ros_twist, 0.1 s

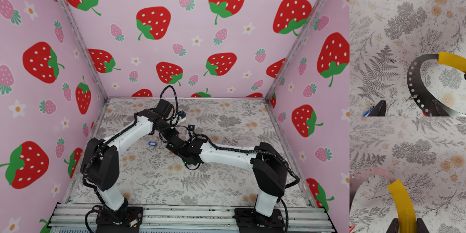R 291 -13 124, 69 -10 -72, -11 -99 3, 19. L 344 72 152, 29 -39 -88, -80 -60 0, 48. Camera -146 47 880, 64 2 -77, 2 -100 -1

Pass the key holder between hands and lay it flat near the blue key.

right_twist: {linear: {x: 0.000, y: 0.003, z: 0.001}, angular: {x: 0.00, y: 0.00, z: 0.00}}
right_gripper: {position: 0.000}
left_twist: {linear: {x: 0.015, y: -0.004, z: 0.007}, angular: {x: -0.01, y: -0.08, z: -0.01}}
left_gripper: {position: 0.046}
